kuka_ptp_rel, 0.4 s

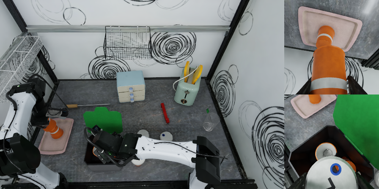R joints 74 95 78 -37 14 20, 160 104 168, 39 48 -79, 77 -64 -1, 74. L joints 14 94 91 -84 -14 92, 283 413 192, 1 25 -97, -98 -18 -5, 54. Camera -132 -48 895, 63 -2 -77, -2 -100 1

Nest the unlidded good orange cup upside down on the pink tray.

R: PTP_REL {A1 0.10, A2 0.21, A3 -4.17, A4 4.22, A5 -0.01, A6 0.11}
R: GRIP(60.1)
L: PTP_REL {A1 0.15, A2 3.21, A3 -0.44, A4 2.52, A5 -1.17, A6 0.21}
L: GRIP(30.0)
